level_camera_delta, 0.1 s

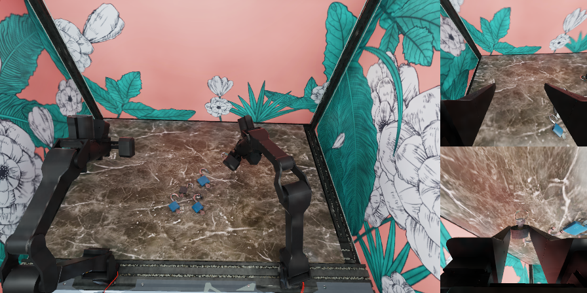R 80 799 614, -30 89 34, -56 13 -82, 29. L -349 592 503, 4 62 78, 100 0 -6, 86. Camera 876, 2 77 64, 100 -2 0

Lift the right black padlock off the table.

R487487491504481498471 L500500500500500500500
